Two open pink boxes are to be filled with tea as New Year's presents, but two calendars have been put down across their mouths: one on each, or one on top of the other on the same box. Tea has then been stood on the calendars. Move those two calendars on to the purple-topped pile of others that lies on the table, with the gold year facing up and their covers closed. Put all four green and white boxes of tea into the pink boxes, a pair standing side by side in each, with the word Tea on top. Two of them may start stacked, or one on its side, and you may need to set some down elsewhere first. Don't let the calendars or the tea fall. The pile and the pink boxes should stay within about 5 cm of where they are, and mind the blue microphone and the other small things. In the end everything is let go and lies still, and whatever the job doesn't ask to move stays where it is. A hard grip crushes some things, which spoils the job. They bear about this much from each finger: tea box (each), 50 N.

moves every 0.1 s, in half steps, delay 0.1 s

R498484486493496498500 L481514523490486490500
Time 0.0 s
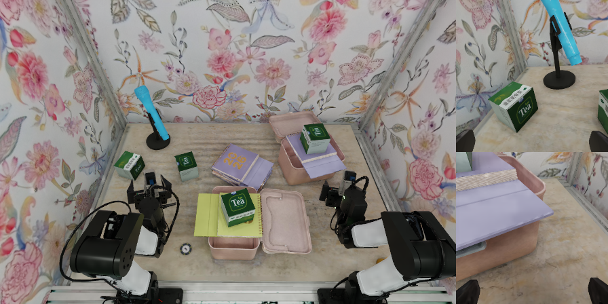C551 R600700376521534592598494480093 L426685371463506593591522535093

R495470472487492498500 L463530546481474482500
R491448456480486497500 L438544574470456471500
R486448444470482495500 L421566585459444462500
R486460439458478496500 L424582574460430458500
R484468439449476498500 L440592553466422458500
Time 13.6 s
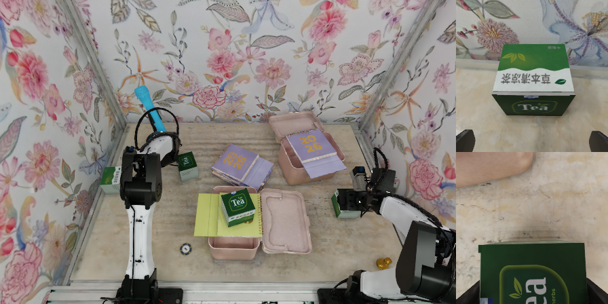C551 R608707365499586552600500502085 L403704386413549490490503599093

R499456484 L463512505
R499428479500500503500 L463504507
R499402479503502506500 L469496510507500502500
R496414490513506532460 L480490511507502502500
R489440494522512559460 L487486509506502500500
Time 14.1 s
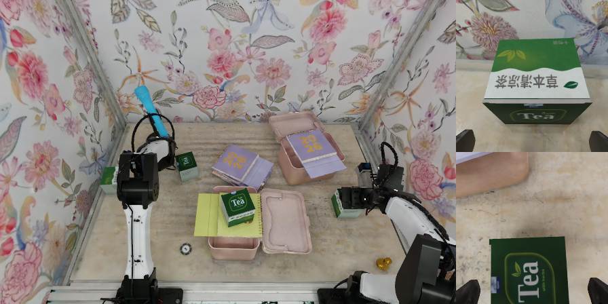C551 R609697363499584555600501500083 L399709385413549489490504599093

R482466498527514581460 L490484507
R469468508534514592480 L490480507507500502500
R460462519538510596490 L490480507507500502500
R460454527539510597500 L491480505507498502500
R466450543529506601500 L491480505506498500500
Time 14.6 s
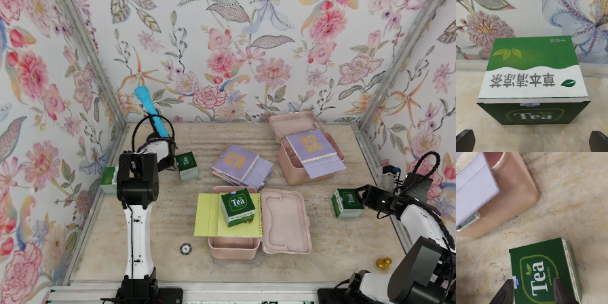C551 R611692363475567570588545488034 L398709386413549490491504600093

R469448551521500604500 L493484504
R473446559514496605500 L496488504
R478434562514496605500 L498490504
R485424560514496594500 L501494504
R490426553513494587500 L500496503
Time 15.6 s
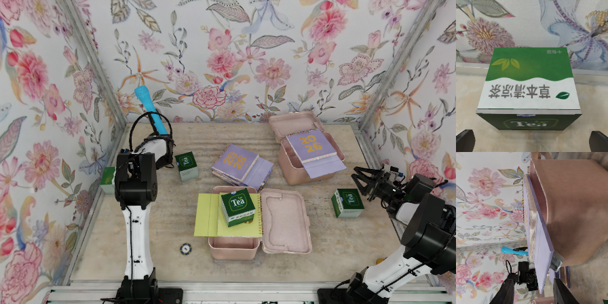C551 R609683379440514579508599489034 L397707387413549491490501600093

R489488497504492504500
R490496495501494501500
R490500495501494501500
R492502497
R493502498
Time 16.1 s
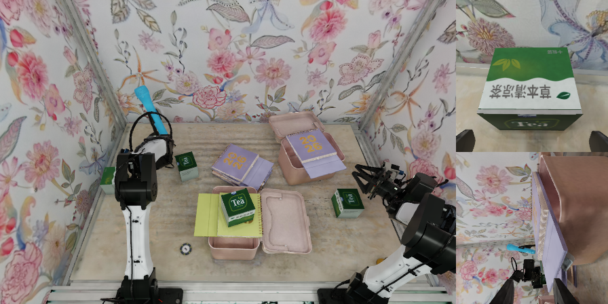C551 R608680379438511578506599491034 L397707386413549491490502600093

R496502498
hold
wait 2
L499502499
L494502497
L489504497
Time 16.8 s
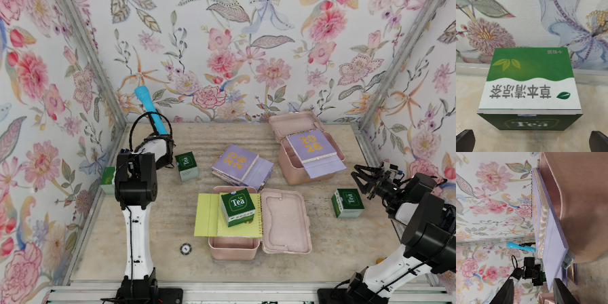C551 R607681379437510577506599492034 L397707386413549491490502600093

L483508497
L480510497
L480514497
L476518498
L470520498
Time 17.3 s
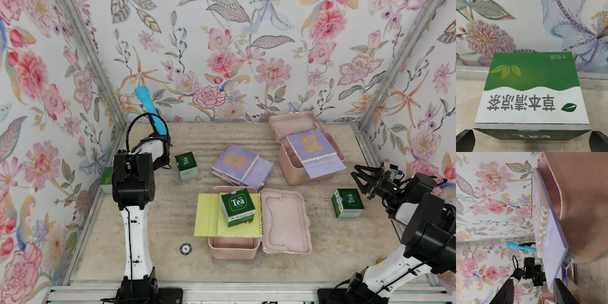C551 R607681379437510577506599492034 L394708386414549490490503599093

L466522499
L465522500
L476514503504504502500
L489508505504504502500
L497502508507504502500
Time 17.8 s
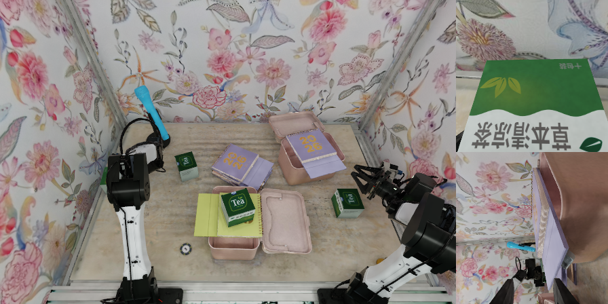C551 R607681379437510577506599492034 L388712384414549489490504599093

L500500508507502502500
hold
hold
hold
hold
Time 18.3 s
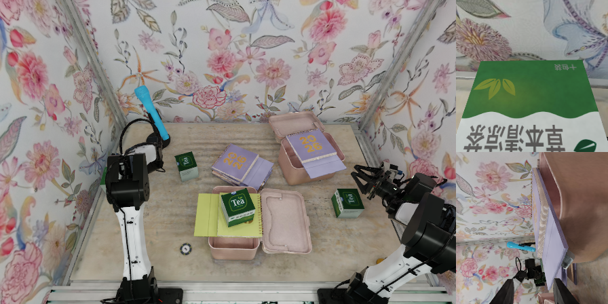C551 R607681379437510577506599492034 L388712385413549491491502600093

hold
hold
hold
hold
L501500499499500499481
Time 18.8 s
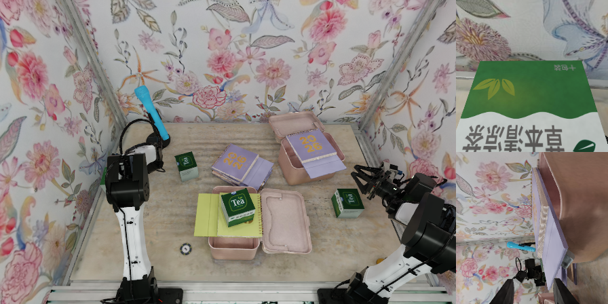C551 R607681379437510577506599492034 L388712385413549492491501600093

L501500499499500499481
L501500499500500500489
L501500499500500500495
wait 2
L500500500500500500506
L500478500
L500456500
L514442489505496476500
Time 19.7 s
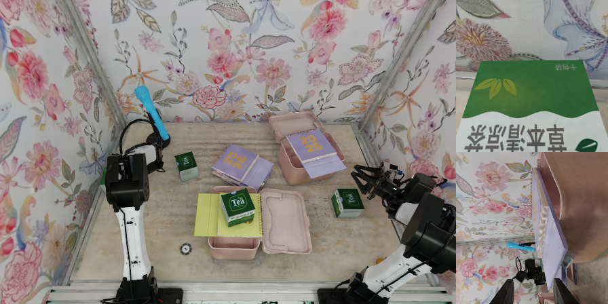C551 R607681379437510577506599492034 L388711385413549491491502600077

L529432484511494451500
L540432479518490431500
L543438470520488419500
L549460462517488413500
L559478455513490408500
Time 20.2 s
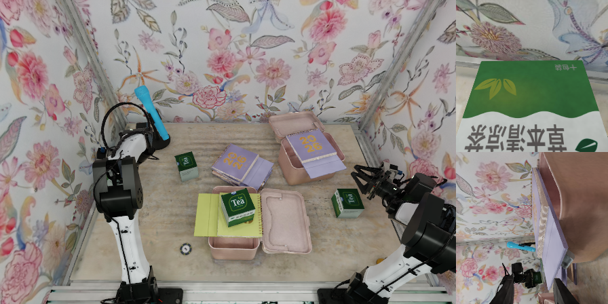C551 R607681379437510577506599492034 L392697382432573494487496599077

L574496453513492406500
L584500452516492406500
L585504456517492404500
L583510457517492404500
L573522473520492404500
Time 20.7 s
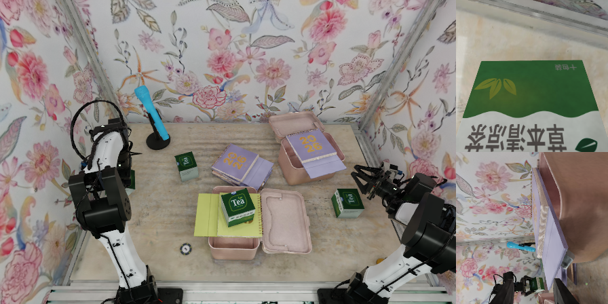C551 R607681379437510577506599492034 L401694371477597499475496597077

L568528482521492403500
L564528492524494403500
L561522498527494403500
L554538504522496424500
L546558511516498444500
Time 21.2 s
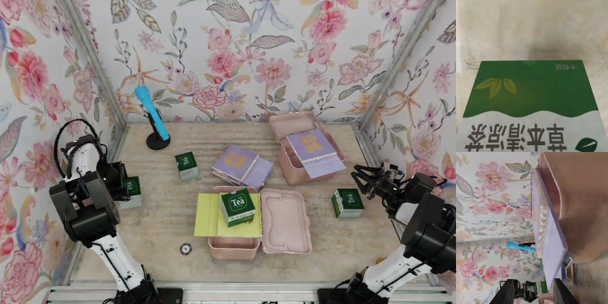C551 R607681379437510577506599492034 L408699364527596509465501594077

L538564517511502462500
L526556522509502475500
L518534525510500482500
L513520523509500486500
L512516519506500486500
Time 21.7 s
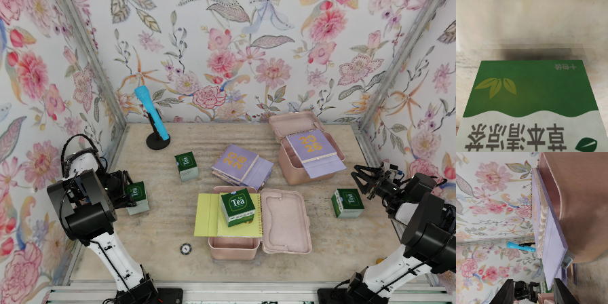C551 R607681379437510577506599492034 L412706364541590513465502594077

L514514515503500486500
L515514513503500486500
L514514512502500484500
L512512510502500487500
L510506507502500490500
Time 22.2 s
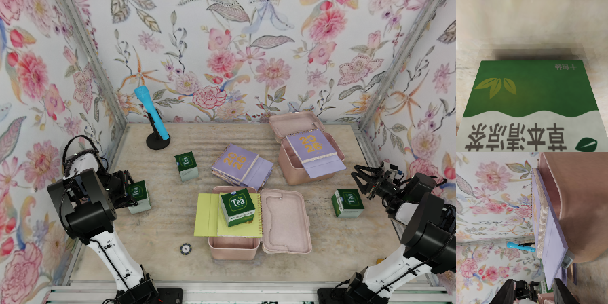C551 R607681379437510577506599492034 L413708365544589514466502594077

L504496507
L501494504
L498496504
L497496503
L496496501
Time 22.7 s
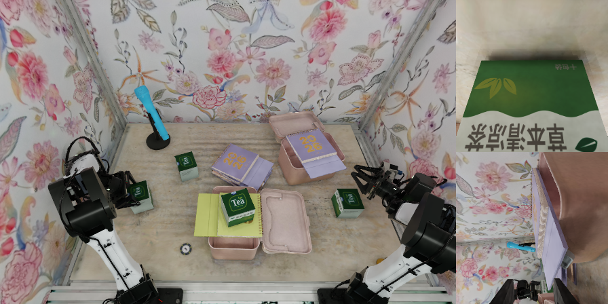C551 R607681379437510577506599492034 L414708366547587515466503594077

hold
hold
hold
hold
hold
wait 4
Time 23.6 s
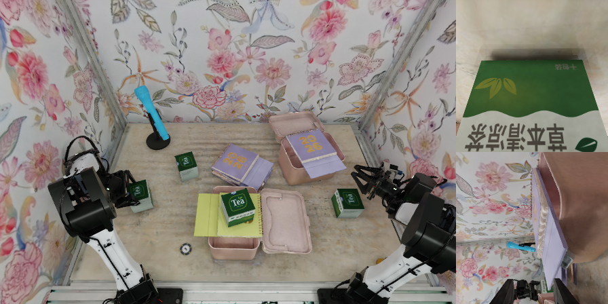C551 R607681379437510577506599492034 L414708366547587515466502594077

hold
R494514505 L499502499499500501516
R487528509 L499502499500500503516
R481542515 L496478498500500503510
R478548518 L492454497
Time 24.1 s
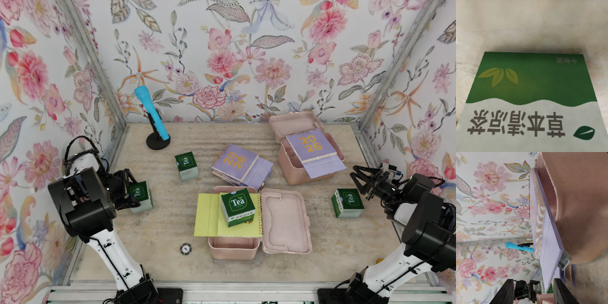C551 R606683379437511577506599491034 L414708366547587515466502594092

R485532517 L493432498503508509500
R492518515 L497422497504516513500
R498502510 L513430499508534526500
R498500507 L525436504513550537500
R498500504 L535444505517562544500
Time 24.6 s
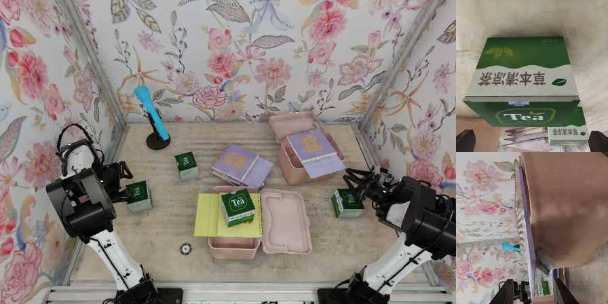C551 R604689381437511577506599491034 L412698368542590513473498596092

R497502503 L535448511520566550500
R497504503 L532456517521566552500
R497504503 L532462525522566553500
R497504503 L548474543527566552500
L560484558531568553500
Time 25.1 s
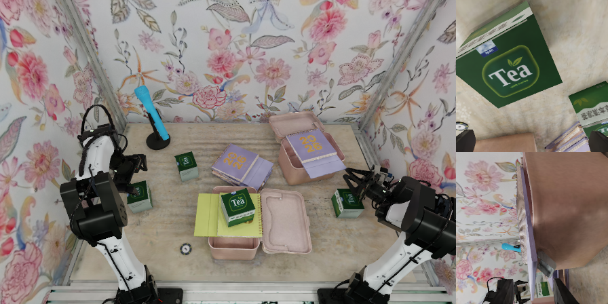C551 R604689382437510577506599492034 L422692370523597508517488598092

L570490569532566552500
L571496570532566552500
L568496573534564551500
L567496574535564552500
L568498579535564552500
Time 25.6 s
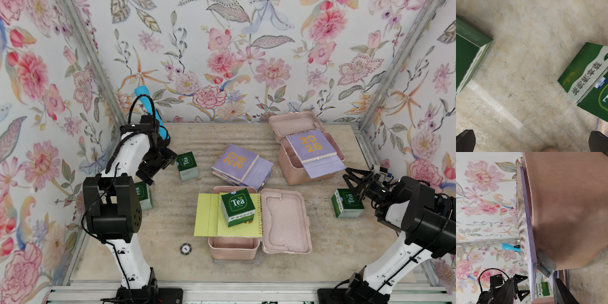C551 R604689382437510577506599492034 L439692380502599516562486577092

L571500581535564552500
L564504577533558546500
L557508575528552542500
L539504562524540535500
L527500552522530526500
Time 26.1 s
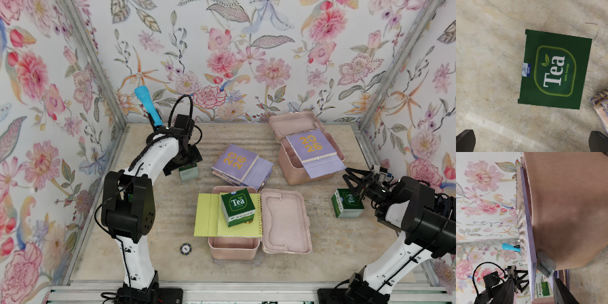C551 R604689382437510577506599492034 L454693390489594532589496545092

L511492541519516518500
L506490533517508512500
L503494527514504509500
L506496524514502506500
L508496523513502505500
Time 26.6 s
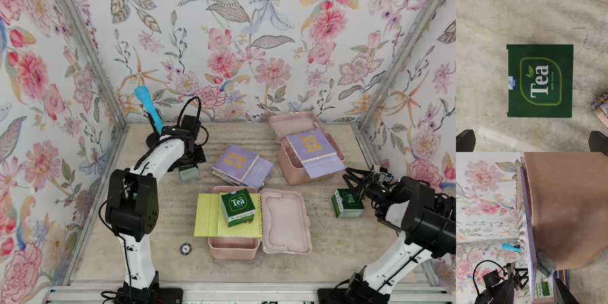C551 R604689382437510577506599492034 L456693393485592537593501536092

L506496521511502503500
L505498517508502503500
L502502511506500503500
L501502504
hold
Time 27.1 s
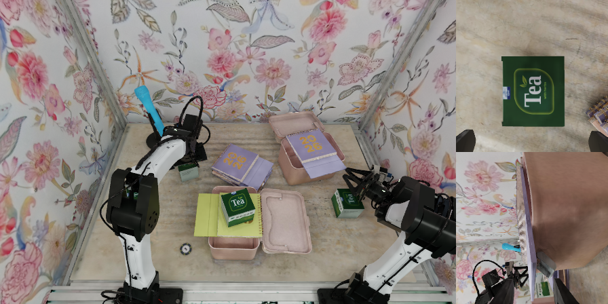C551 R604689382437510577506599492034 L457692396483589541594501535092

L500504497
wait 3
R493500507 L498510504
R487502515 L495520510
R479502525 L495532518
R479498533 L494540522499498499500
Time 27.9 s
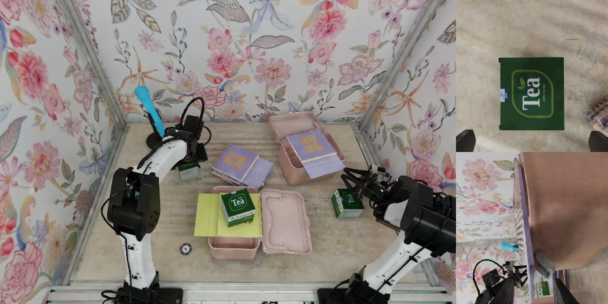C551 R602690383437511577506599490034 L457694397483589541594502535092

R482492539 L494542525
R483486543506504497500 L489540527
R495482535506504497500 L486538526
R503482524506504497500 L486538529
R511482517506504497500 L488536528
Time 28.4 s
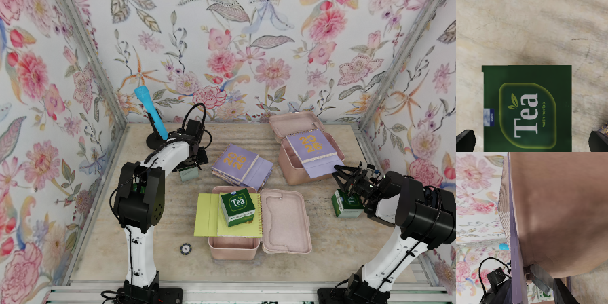C551 R596692387436512576505599488034 L456703400482590540593503536092

R509484513506504497500 L489536527
R511484512506502497500 L491522520
R508484512507502499500 L495510513
R508486509506502497500 L497502508
R505490506 L497500506
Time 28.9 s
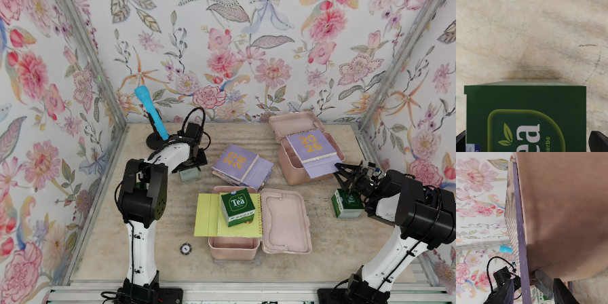C551 R597691389437512577506599490034 L455709403481590541593503536092

R504496502 L498500504
hold
hold
hold
hold
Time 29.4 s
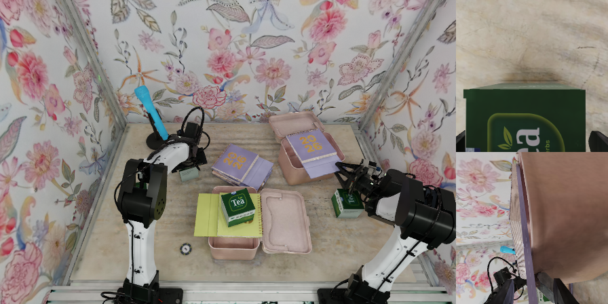C551 R597690389437511577506599490034 L455709404483590541593502536092

hold
hold
hold
R500480500500500500467 L499498501501500501471
R500462500500500500467 L499498501501500501471
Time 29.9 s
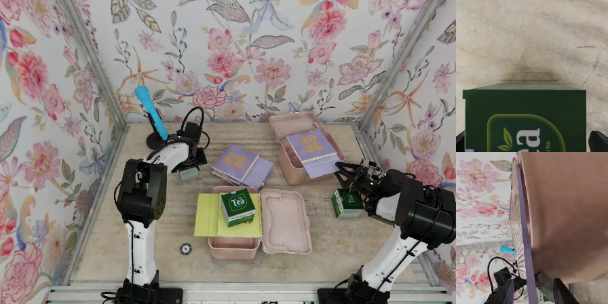C551 R597690389437511577506599490023 L455709404483590541593501536085

R500462500500500500487 L499498501501500501484
R497500494490500504500
R497510494493500504500
R497508494494500503500
R497508494494500503496 L500498500500500500507
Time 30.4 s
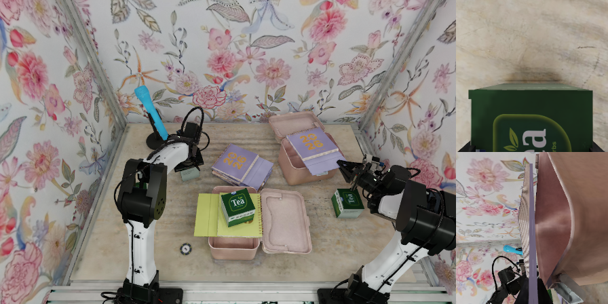C551 R597684390437509577507600494005 L455709404483590541593501535067

R497510494494500503496
R497508494494500503496
R497508494494500503496
R497508494494500503496
R499510496494500503496
R497510497
R497510497
R497510497
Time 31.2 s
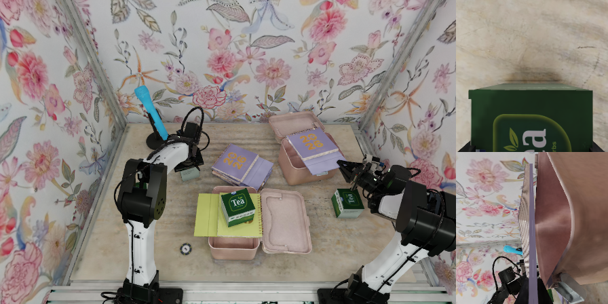C551 R597684390437510577507600493005 L455709404483590541593501535067

R499510496
R499510496
R499490496503500506496 L500478500
R499472499509500513496 L500456500
R469450499514506512496 L451454494
R439428502520510509496 L403454490
R404412505523518504496 L358460480
R378398508523522501496 L342456475507502499500
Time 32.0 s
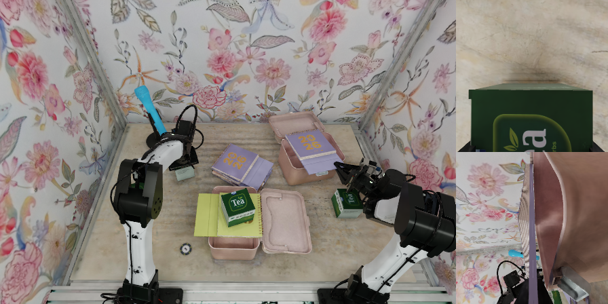C551 R592684388441509580500599489005 L446708403482591538593503537067

R377388512526530498496 L352452483510506499500
R390378521530538497496 L366454489511512498500
R406388525530546500496 L370456493511514498500
R413400527528552501496 L369458492511516498500
R414414528527554502496 L415486497511514498500
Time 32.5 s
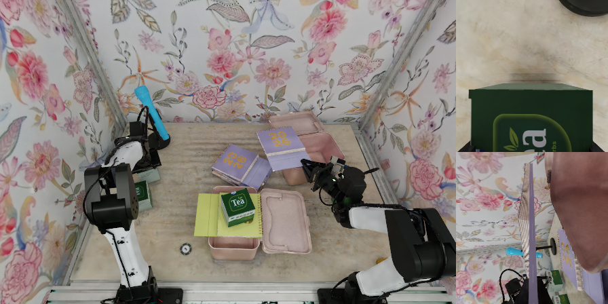C551 R560677385447512584504599487005 L412705397482592536592502540067

R414410528528556507496 L462510509513514499500
R427394536534554510496 L504518519513514499500
R435386542538550514496 L523526519510514499500
R461390540536544518496 L518514519510510499500
R478394535533536521496 L514504520510506499500
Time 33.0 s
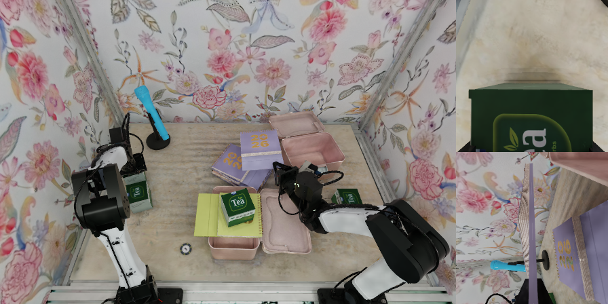C551 R538679384465518592512598485005 L402709395483591538593502538067

R496398531532528522496 L511502517507506499500
R501398527532520525496 L512500513506504497500
R501400524532514525496 L514502512503504497500
R495402521530508526496 L512502510503504497500
R489400521530506526496 L511502509
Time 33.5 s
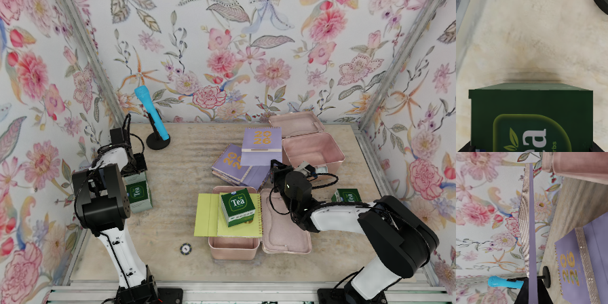C551 R538679386477517596513598486005 L402709396483590540593502537067

R488400519530504526496 L507500507
R488406517529502525496 L504500504
R493424510526502522496
R497442506522500518496
R497456503518500513496
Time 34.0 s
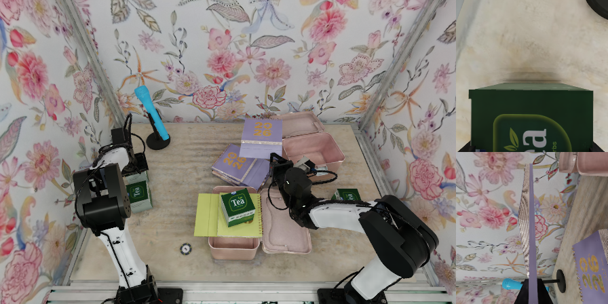C551 R536671388478509597507599492005 L403709397484590541593501536067

R499466501512500510496
R499474501510500507496
R499482501507498504496
R497488500
R497496500
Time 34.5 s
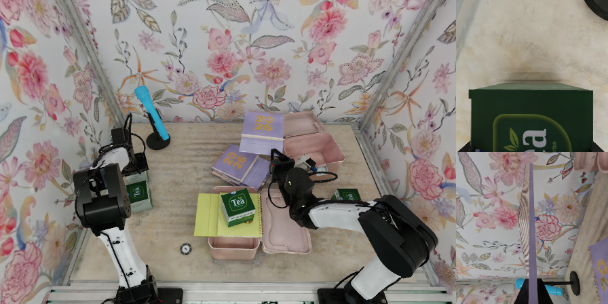C551 R536666389478502598502600499005 L403709397484590541594500535067

hold
R499504499
R499504499
R500504500
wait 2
R499504499
hold
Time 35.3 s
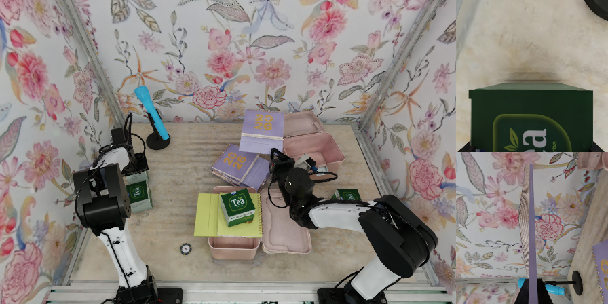C551 R536666389478501597501600499005 L403709397484590541594500535067

hold
hold
R500504500 L500500500500500500526
L500498500500500500526
L500474494500500500516
L500448489
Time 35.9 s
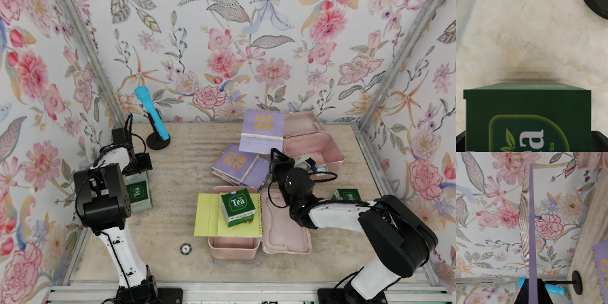C551 R536666389478501597501600500005 L404710397485590541594500535091

L509416478504498496500
L518390469507498493500
L557374447526496470460
L593372432544494448460
L623386415553494428460
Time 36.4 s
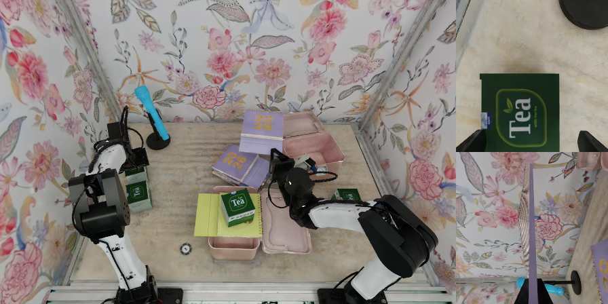C551 R536666389478501597502600499005 L408697394491588547593491534064

L634398418558496418480
L636400435559496414489
L638400442559496411500
L649406454549502412500
L658414461541510412500
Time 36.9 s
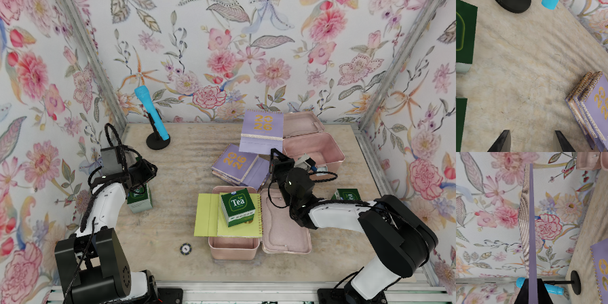C551 R536666389478501597502600499005 L434682376526565571575440528034

L665420485531514419500
L660426504522514424500
L658426525518512431500
L650424537516510435500
L644432546512506437500
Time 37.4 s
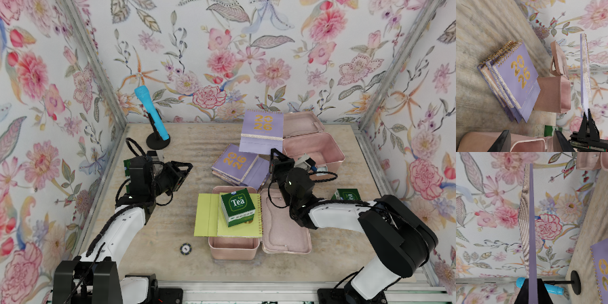C551 R536666389478501597502600499005 L469672374559537572542410512034

L637432547512504440500
L620424546513500444500
L606410549519498447500
L572406542521494455500
L544418533518494464500
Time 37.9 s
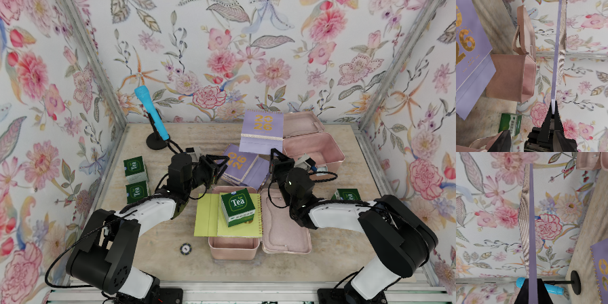C551 R536666389478501597502600499005 L499670380574519565514402512034

L514434520515492475500
L500448514512492483500
L493458510512492489500
L493466507510494493500
L493470507509494495500
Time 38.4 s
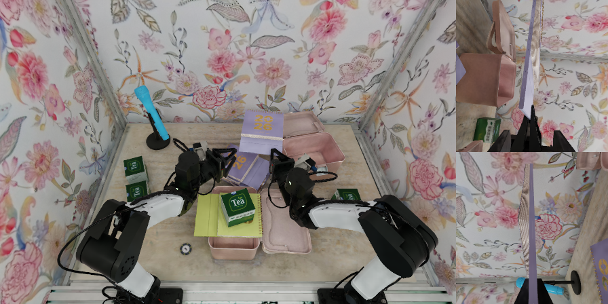C551 R536666389478501597502600499005 L504664383574508566503400509034

L494472505509494495500
L493476504507496496500
L496480501506498497500
L497486500
L497488500
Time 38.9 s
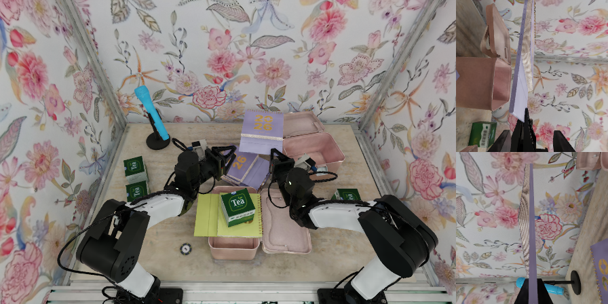C551 R536666389478501597502600499005 L503662383573506568502400506034

L496492498
L497494497
L499494496
L500494497
hold
hold
